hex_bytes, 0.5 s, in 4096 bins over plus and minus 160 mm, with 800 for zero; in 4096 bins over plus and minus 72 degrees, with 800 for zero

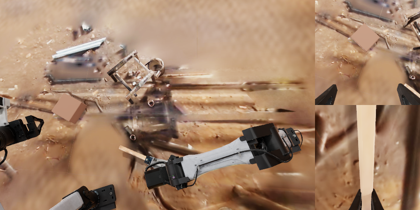R -50 815 -2, -12 99 3, 38 2 92, 15. L -517 546 137, -12 87 48, 97 0 26, 94. Camera 855, -13 94 33, 99 14 0

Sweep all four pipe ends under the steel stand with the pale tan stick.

8027F4803802805801FEC800800800800800800005
